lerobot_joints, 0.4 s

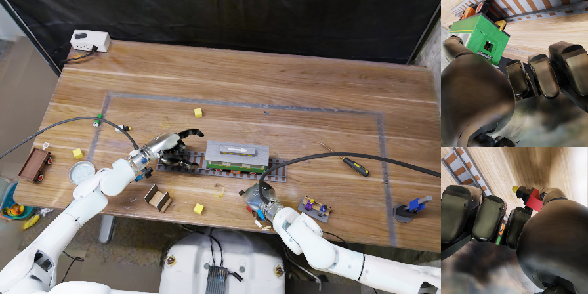R joints -31 -70 -73 -143 -58 -33 30, 357 -70 40, -2 18 -98, -89 -45 -6, 19, tips 37 -143 241, 38 -171 242, 32 -137 144, 51 -142 133, 63 -144 118. L joints 53 52 30 -89 1 -27 -6, 504 121 99, -2 -83 -56, 100 -1 -1, 94, tips -54 115 236, -58 226 234, -17 148 143, 1 156 132, 19 161 122. Camera 32 1 1135, 43 4 -90, 9 -100 0
{"right_j1.pos": -31.0, "right_j2.pos": -70.0, "right_j3.pos": -73.4, "right_j4.pos": -143.4, "right_j5.pos": -57.9, "right_j6.pos": -33.2, "right_j7.pos": 29.7, "right_grip.pos": 20, "right_thumb_x.pos": 37.3, "right_thumb_y.pos": -142.9, "right_thumb_z.pos": 241.0, "right_index_x.pos": 37.9, "right_index_y.pos": -171.4, "right_index_z.pos": 241.6, "right_middle_x.pos": 31.6, "right_middle_y.pos": -137.4, "right_middle_z.pos": 143.5, "right_ring_x.pos": 50.9, "right_ring_y.pos": -141.6, "right_ring_z.pos": 132.6, "right_little_x.pos": 62.6, "right_little_y.pos": -143.8, "right_little_z.pos": 118.4, "left_j1.pos": 53.1, "left_j2.pos": 52.4, "left_j3.pos": 29.8, "left_j4.pos": -88.8, "left_j5.pos": 1.0, "left_j6.pos": -26.9, "left_j7.pos": -6.4, "left_grip.pos": 100, "left_thumb_x.pos": -53.8, "left_thumb_y.pos": 114.9, "left_thumb_z.pos": 235.6, "left_index_x.pos": -58.2, "left_index_y.pos": 225.7, "left_index_z.pos": 233.9, "left_middle_x.pos": -17.1, "left_middle_y.pos": 148.2, "left_middle_z.pos": 143.1, "left_ring_x.pos": 0.7, "left_ring_y.pos": 155.9, "left_ring_z.pos": 132.1, "left_little_x.pos": 18.7, "left_little_y.pos": 160.7, "left_little_z.pos": 122.1}

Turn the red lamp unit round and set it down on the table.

{"right_j1.pos": -17.3, "right_j2.pos": -76.8, "right_j3.pos": -70.5, "right_j4.pos": -127.9, "right_j5.pos": -50.4, "right_j6.pos": 16.5, "right_j7.pos": 10.8, "right_grip.pos": 1, "right_thumb_x.pos": 37.3, "right_thumb_y.pos": -142.9, "right_thumb_z.pos": 241.0, "right_index_x.pos": 37.9, "right_index_y.pos": -171.3, "right_index_z.pos": 241.5, "right_middle_x.pos": 31.6, "right_middle_y.pos": -137.4, "right_middle_z.pos": 143.5, "right_ring_x.pos": 50.9, "right_ring_y.pos": -141.6, "right_ring_z.pos": 132.6, "right_little_x.pos": 62.6, "right_little_y.pos": -143.8, "right_little_z.pos": 118.4, "left_j1.pos": 53.1, "left_j2.pos": 52.4, "left_j3.pos": 29.8, "left_j4.pos": -88.8, "left_j5.pos": 1.0, "left_j6.pos": -26.9, "left_j7.pos": -6.4, "left_grip.pos": 100, "left_thumb_x.pos": -53.8, "left_thumb_y.pos": 114.9, "left_thumb_z.pos": 235.6, "left_index_x.pos": -58.2, "left_index_y.pos": 225.7, "left_index_z.pos": 233.9, "left_middle_x.pos": -17.1, "left_middle_y.pos": 148.2, "left_middle_z.pos": 143.1, "left_ring_x.pos": 0.7, "left_ring_y.pos": 155.9, "left_ring_z.pos": 132.1, "left_little_x.pos": 18.7, "left_little_y.pos": 160.7, "left_little_z.pos": 122.1}
